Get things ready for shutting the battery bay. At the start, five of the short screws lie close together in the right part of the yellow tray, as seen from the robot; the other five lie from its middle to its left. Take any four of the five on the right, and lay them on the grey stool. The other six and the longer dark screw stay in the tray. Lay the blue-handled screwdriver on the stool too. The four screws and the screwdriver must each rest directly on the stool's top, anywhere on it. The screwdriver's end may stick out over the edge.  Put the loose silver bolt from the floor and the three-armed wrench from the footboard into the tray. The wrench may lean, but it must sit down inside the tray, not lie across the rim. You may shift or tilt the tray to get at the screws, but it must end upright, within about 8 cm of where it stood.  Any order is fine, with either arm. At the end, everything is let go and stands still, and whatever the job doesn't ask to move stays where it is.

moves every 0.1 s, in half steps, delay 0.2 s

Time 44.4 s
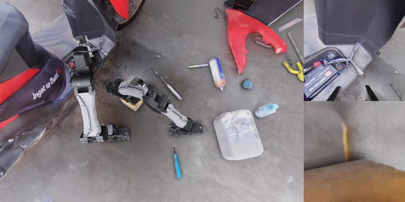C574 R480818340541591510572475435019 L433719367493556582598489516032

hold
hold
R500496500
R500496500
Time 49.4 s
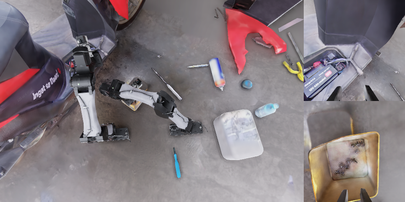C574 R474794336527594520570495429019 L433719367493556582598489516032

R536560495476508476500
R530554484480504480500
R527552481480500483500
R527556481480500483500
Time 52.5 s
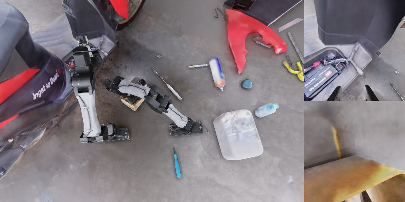C574 R481812339541591505563476426019 L433719367493556582598489516032

R507522501
R507522501
R507524501
R506524502
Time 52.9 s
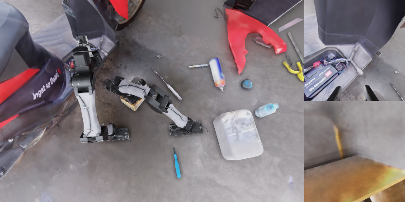C574 R481814339540592505563477426019 L433719367493556582598489516032

R506524502
R507524501
R507522501
R507522501
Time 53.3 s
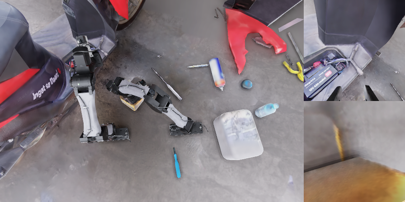C574 R481816339540592505563477426019 L433719367493556582598489516032

R507520501
R507520501
R508518499
R508518499
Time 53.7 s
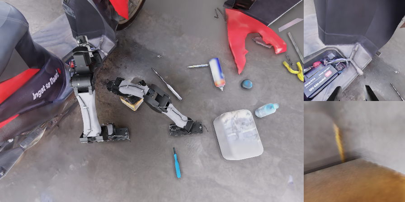C574 R481818339540592505563477426019 L433719367493556582598489516032

R508518499
R507516501
R507512501
R508510499
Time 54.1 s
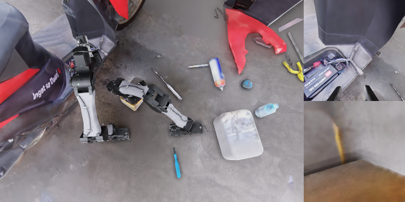C574 R481820339540592505563477426019 L433719367493556582598489516032

R508510499
R508510499
R507508501
R504504501
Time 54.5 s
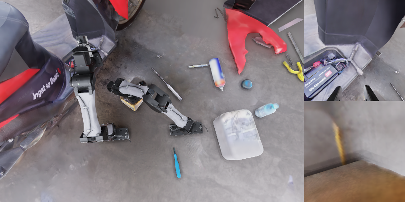C574 R481820339540591505563476426019 L433719367493556582598489516032

hold
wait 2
R502500501501500498495
R502500501501500498495
R502500501501500498495
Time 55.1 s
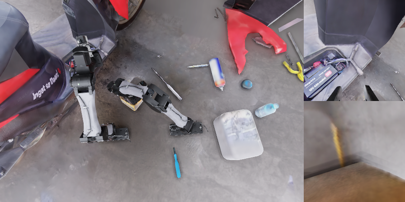C574 R482821339541591505563476426017 L433719367493556582598489516032

R502498501500500500495
R502498501500500500495
R502498501500500500495
R502498501500500500495
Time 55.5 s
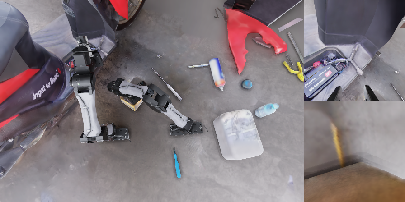C574 R482821339541591505563476426011 L433719367493556582598489516032

R502498501500498500495
R502498501500500500508
R500490500
R500480500
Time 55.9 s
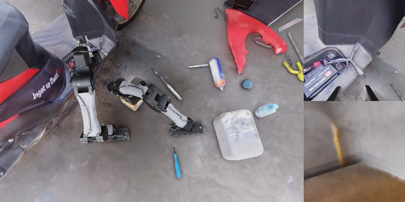C574 R482821339541591505563476426010 L433719367493556582598489516032

R498468499
R497456497
R495440496
R495430493
R496414489501500498500
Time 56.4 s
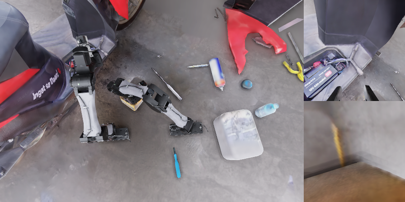C574 R481819340541591505563476426010 L433719367493556582598489516032

R498402487503500500500
R493382486508500509500
R491368486515500519500
R486362485519500524500
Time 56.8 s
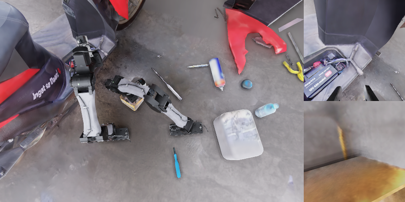C574 R479812341540592505563477426010 L433719367493556582598489516032

R482358484522500527500
R490392484515500519500
R504428480509502508500
R516452479
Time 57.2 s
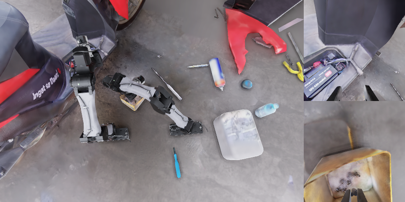C574 R475797341527595514566493425010 L433719367493556582598489516032

R514460481
R513460479
R513460479
R514460481
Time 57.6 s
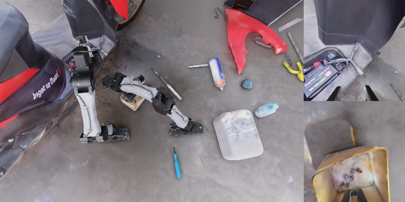C574 R475796341527595515565493424010 L433719367493556582598489516032

R516464485
R520476489498500493500
R525490490496500489500
R528500490493500486500
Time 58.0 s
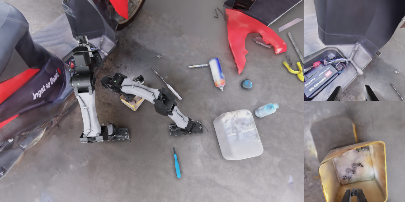C574 R473791340521596518565500424010 L433719367493556582598489516032

R527502487493498486500
R527502487493498486500
R527502487493498486500
R527502487493498486500
R527502487493498486500
R527502487493498486500
R527502487493500486500
R526502488493500486500
R526500488493500486500
R526500488493500486500
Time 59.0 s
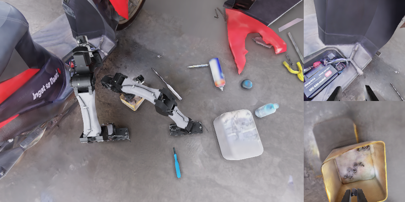C574 R474791340522596518565500424010 L433719367493556582598489516032

R526500488493500486500
R526500488493500486500
R526500488493500486500
R526500488493500486500
R543486508495504490500
R560474528497508495500
R557474526497506495500
R569462539498510499500
R573454545502510501500
R582454552503512503500
R568460543502510501500
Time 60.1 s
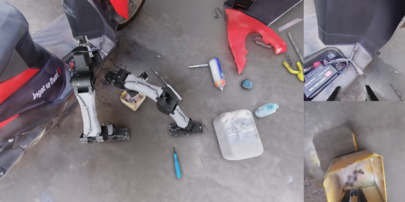C574 R480789346523596516561499421010 L433719367493556582598489516032

R568466541502510501500
R571470540503510503500
R581468544503512503500
R568468541505510504500
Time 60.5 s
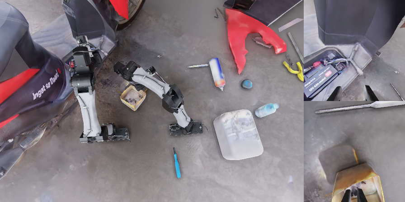C574 R490786353524596515556499417010 L433719367493556582598489516032

R565468541508510507500
R568472538507508504500
R577472543509510505500
R561474542510510506500
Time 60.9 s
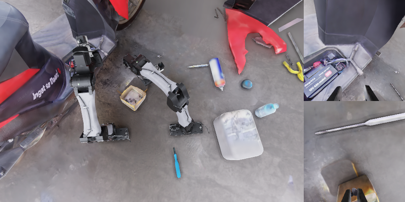C574 R501783359525596513550499413010 L433719367493556582598489516032

R562474541513510506500
R564474539515510507500
R574474543516512509500
R560474544518510510500
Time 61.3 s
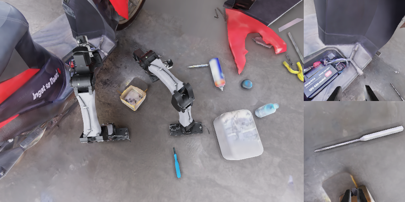C574 R513781362526596511544498410010 L433719367493556582598489516032

R557474544521510510500
R558476543522510508500
R570478545525512508500
R554478547526510509500
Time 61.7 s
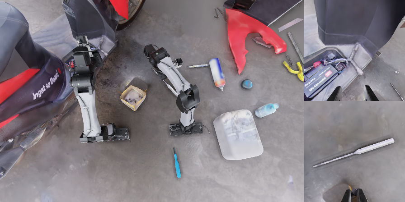C574 R525779364528596509537498407010 L433719367493556582598489516032

R554476547529510509500
R555476550532510509500
R570476553535514509500
R554478557535512509500
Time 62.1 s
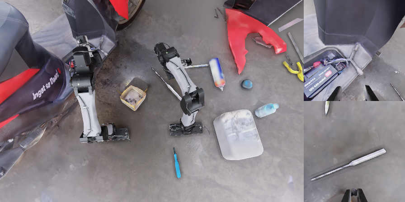C574 R537777363529595506531497405010 L433719367493556582598489516032

R554476557539510507500
R556478557540510506500
R572478554541514504500
R556476564544512504500
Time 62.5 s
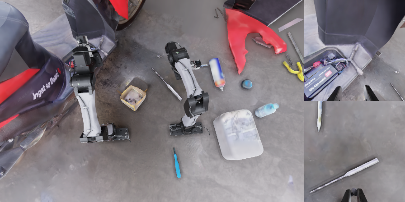C574 R549776360531595503523496403010 L433719367493556582598489516032

R555476561546512502500
R561478558547512501500
R579478553548516499500
R559474560547512498500
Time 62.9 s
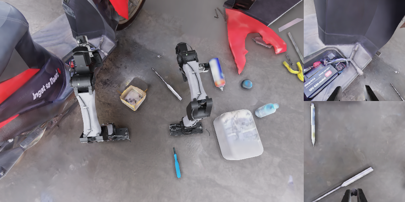C574 R559775357531595503516498401010 L433719367493556582598489516032

R561474558546510495500
R566476555545510494500
R584476544546516492500
R590472536546518490500
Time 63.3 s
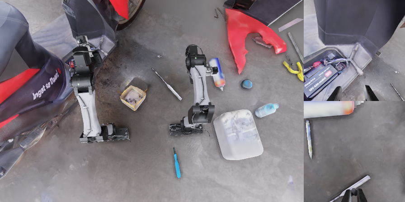C574 R569774353533594503508500400010 L433719367493556582598489516032

R590470533546516487500
R589472535543516484500
R590474531541516483500
R593474528540516482500
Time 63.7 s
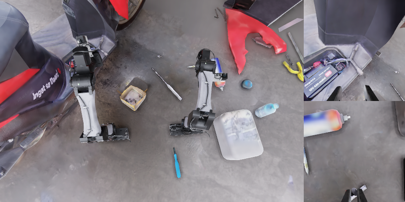C574 R581773346534594501497503400010 L433719367493556582598489516032

R591474526540516479500
R594472523537516476500
R596472520534516476500
R595472522532516475500
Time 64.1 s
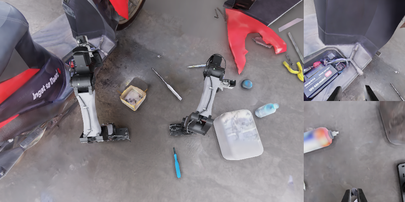C574 R590773338536593497486502401010 L433719367493556582598489516032

R596472515529516475500
R597474507528516474500
R596472509528514474500
R595474500526516473500
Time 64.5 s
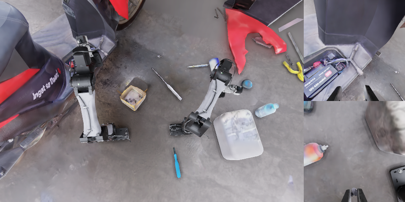C574 R598773330535593491476499403010 L433719367493556582598489516032

R597472495525516471500
R595474498523516470500
R594472492522516469500
R597474483519516469500
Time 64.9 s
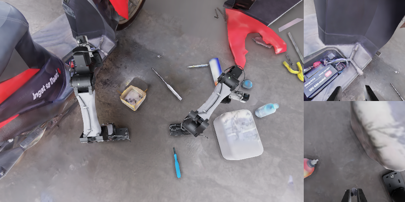C574 R605773321533593484466496406010 L433719367493556582598489516032

R594474483519516469500
R593474475518516468500
R593474469515516468500
R590474472515514465500
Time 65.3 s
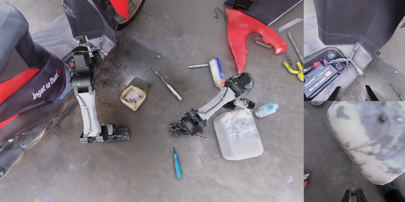C574 R609773312530593478457493410010 L433719367493556582598489516032

R588474465512514465500
R586474458510516464500
R586472458510516464500
R582474452507516464500
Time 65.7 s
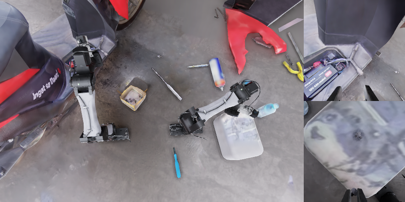C574 R612774301525593473448489415010 L433719367493556582598489516032

R580474448506516463500
R579476449506514463500
R578486459504510461500
R579492470504506459500
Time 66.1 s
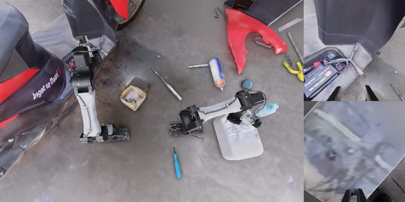C574 R613774290519593469440486422010 L433719367493556582598489516032

R581496477504504459500
R584488486504502456500
R587486491505500454500
R586488495507500453500
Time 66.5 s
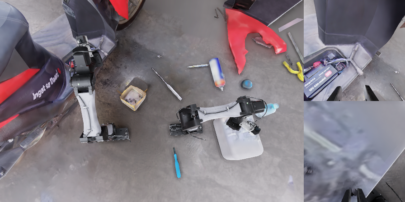C574 R612777285516593467438483424010 L433719367493556582598489516032

R585488494507500453500
R585488497507500453500
R586486498508500454500
R585492497507502456500
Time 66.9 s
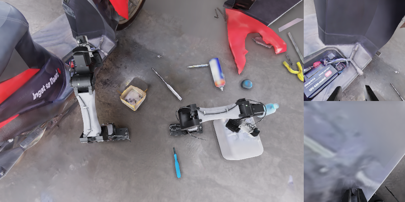C574 R611779283517593467438484423010 L433719367493556582598489516032

R585494497507502458500
R585492500507502458500
R585494500507504461500
R584494501506504463500
